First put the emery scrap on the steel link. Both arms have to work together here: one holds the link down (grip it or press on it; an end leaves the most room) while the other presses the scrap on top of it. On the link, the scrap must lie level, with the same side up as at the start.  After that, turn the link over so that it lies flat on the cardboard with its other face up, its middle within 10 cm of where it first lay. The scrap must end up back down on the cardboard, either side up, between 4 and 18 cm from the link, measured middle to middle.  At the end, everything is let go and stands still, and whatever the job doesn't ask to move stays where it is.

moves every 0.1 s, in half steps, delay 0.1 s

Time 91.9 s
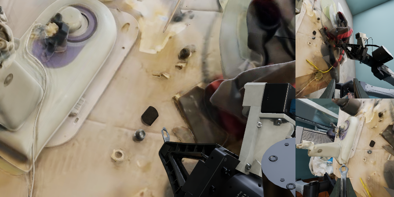C568 R507667302441550563562579496010 L468649288587535535543412481030

R496484517518510450500 L500480498
R497490519518510450500 L500482498
R497508519516512449500 L501488496
R496524517512512448500 L501494498
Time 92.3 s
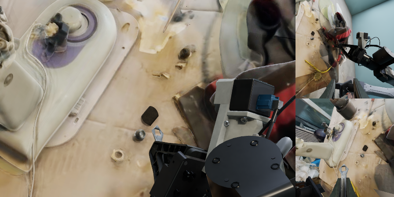C568 R505668303456559567580561499010 L468646288588533535542411480030

R496532516510514448500
R496530517510514448500
R496528517512514448500
R496528517512514448500
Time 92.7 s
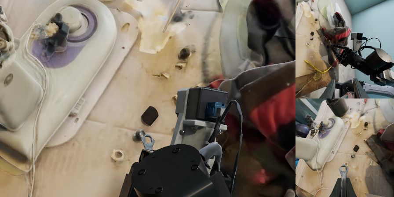C568 R502678304478568570594534497010 L468646288588534534542412479030

R496528516512514450500
R496526516510514450500
R500532515510512458500
R500534515512510464500
